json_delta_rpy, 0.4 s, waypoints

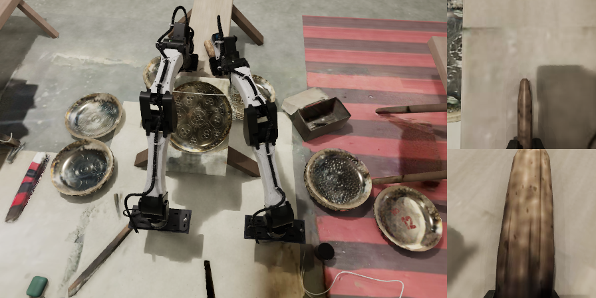R 637 61 278, 69 37 -63, 47 -88 -1, 33. L 603 174 277, 51 -3 -86, -4 -100 1, 10. Camera -194 -21 1106, 46 2 -89, 8 -100 2

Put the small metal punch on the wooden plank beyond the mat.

{"right": {"position": {"x": -0.6, "y": -1.4, "z": -3.1}, "rotation": {"roll": -0.3, "pitch": 0.6, "yaw": 0.4}, "grip": 0.00}, "left": {"position": {"x": -0.1, "y": -0.5, "z": 4.3}, "rotation": {"roll": -0.1, "pitch": 0.0, "yaw": -0.1}, "grip": 0.00}}
